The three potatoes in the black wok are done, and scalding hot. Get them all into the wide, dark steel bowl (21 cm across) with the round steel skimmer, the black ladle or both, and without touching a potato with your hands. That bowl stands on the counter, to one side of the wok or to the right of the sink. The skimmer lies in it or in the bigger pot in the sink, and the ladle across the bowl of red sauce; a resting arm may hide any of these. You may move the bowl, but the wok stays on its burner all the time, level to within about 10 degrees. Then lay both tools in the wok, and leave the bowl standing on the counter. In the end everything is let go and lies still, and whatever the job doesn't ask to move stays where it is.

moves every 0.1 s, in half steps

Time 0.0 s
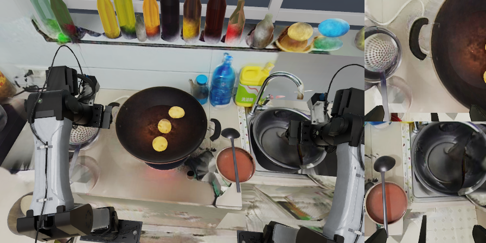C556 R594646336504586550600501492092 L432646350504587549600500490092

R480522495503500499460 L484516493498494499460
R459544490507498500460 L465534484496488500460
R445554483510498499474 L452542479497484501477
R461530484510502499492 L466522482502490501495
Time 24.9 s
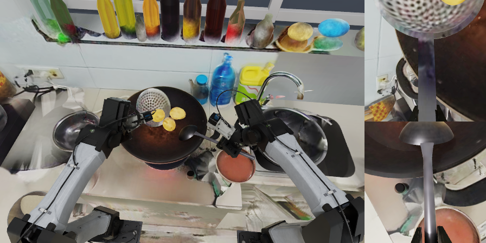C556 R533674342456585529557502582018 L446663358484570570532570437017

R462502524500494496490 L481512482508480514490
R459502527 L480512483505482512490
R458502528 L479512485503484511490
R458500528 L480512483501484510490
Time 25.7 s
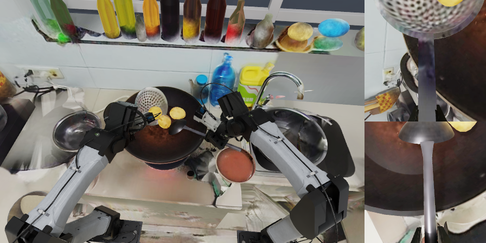C556 R523674350457586528555500584018 L446663357476566572533575442017

R458490524502500501490 L497520477496492502490
R458488524 L504522477494496499490
R458486524502500504490 L509524477492500498490
R455484525503498507490 L511524478490502497490
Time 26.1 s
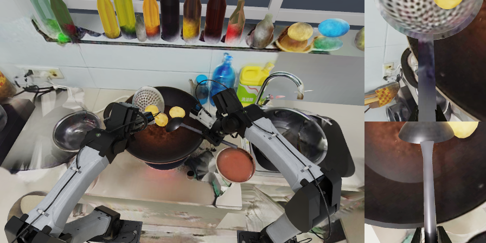C556 R520674352458586529556500583018 L445662356473565571536575445017

R456482523505498508490 L512524479490504494490
R454480522506496510490 L514524480486506492490
R454476522506496510490 L513522482486508492490
R453474521507496511490 L512520484485508491490
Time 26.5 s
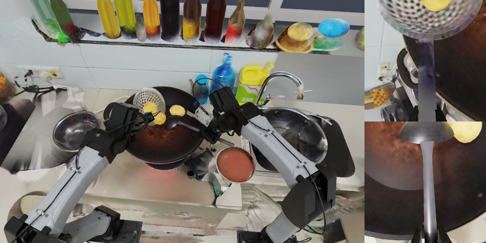C556 R518674354457586529556500583018 L446663355476567570539573444017

R454470519509496512490 L507520488483506490490
R457468518508496514490 L502520492480506486490
R463464515508496514490 L497522498478506478490
R464462514510496515490 L493522503473506470490
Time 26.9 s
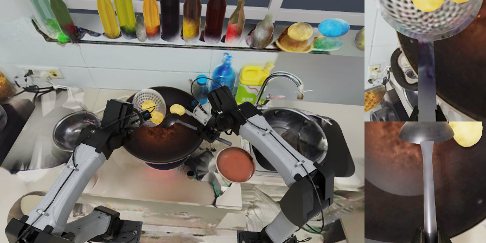C556 R516673355456585531557500582018 L445664355482574565546565439017

R469460509510496518490 L490524506469508465490
R472460504510494518490 L490524508467510462490
R480460495509494520490 L494522510467514457490
R489462487508494518490 L497518510468514456490
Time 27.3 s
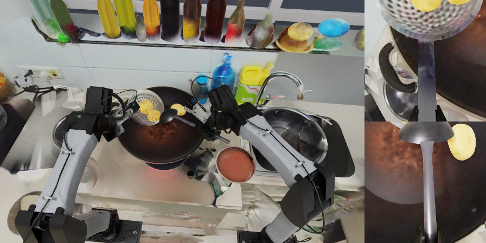C556 R514671357453581535557498582018 L439665358497584553559545433017

R498460476508494518490 L500510507469514454490
R506464474508494518490 L503500507470514452490
R523468481506492517490 L505490499477506453490
R535474488503488514490 L505480491484496453490
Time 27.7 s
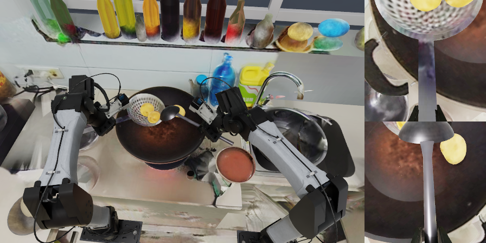C556 R518667356447576538558499582018 L437667358517591537565517426017

R547482503502482508490 L509466477492480458490
R550488509501476505490 L513456470498470460490
R551486516502472504490 L519452460501462463490
R545478527505468503490 L520444451502454466490
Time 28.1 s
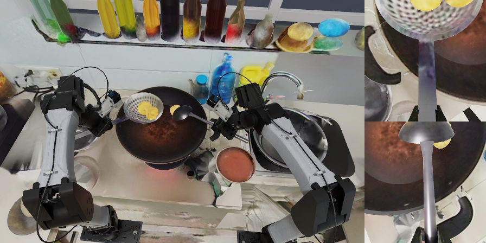C556 R531667357446578533555502583018 L437663354526590536577504436017

R540476538508466502490 L523442449503450467490
R539478540508464502490 L524448447500448465490
R518480529509470505490 L520470463497462473490
R514480527510470506490 L518476466495464474490
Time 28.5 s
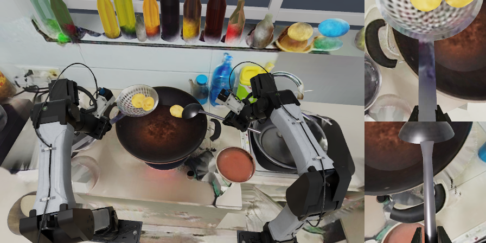C556 R540666362445579527547502588018 L439655348527585544589496454017

R512480523509472505490 L517480471494466475490
R519482527508476507490 L518478469495468476490
R507486523508480507490 L517478475499476483490
R503486518508480507490 L515480479499480486490
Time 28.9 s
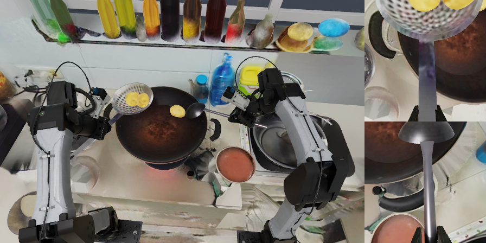C556 R545666365445580524541501591018 L440653345527584547594487469017

R500486516505482508490 L516482481499482486490
R503486518505484508490 L515480483500484488490
R503488518505486508490 L513478482502486489490
R500488516505486508490 L513476482502488492490
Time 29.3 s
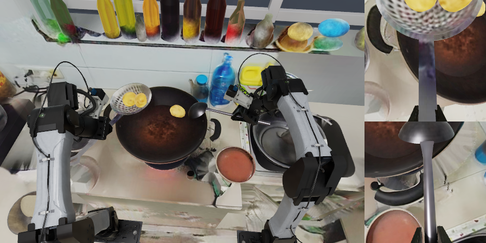C556 R548666367444580522537501593018 L441652343527584547595482477017

R498488515505486508490 L512474484504488493490
R498488515504486509490 L511472486504488493490
R496490514504488509490 L505472487506488494490
R493490512504490509490 L504478489507492497490
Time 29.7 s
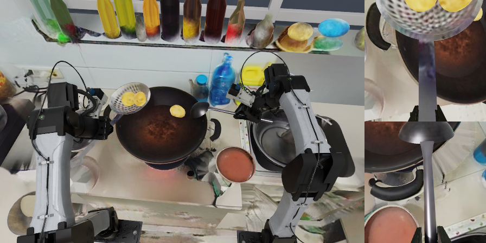C556 R550665368444580521535500594018 L442651342528583548596478482017

R489490507504490509490 L503480490505496499490
R485490505502492508490 L502484492
R485490505501492510490 L502484492
R485490505501492510490 L501484494
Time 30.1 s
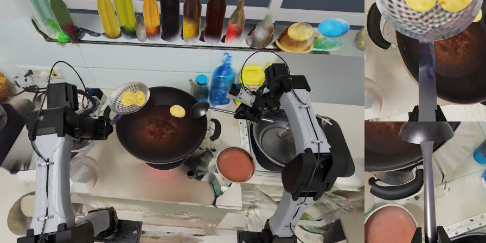C556 R550665368444580521534500594018 L442650342528583548596478483017

R485492505501492510490 L501484494
R485492505501494510490 L501484494
R485492505501494510490 L501486494
R487492506501494510490 L501486494
R485492505501494510490 L501486494
R485492505501494510490 L501488494
R485492505501494510490 L501488494
R485492505501494510490 L501488494
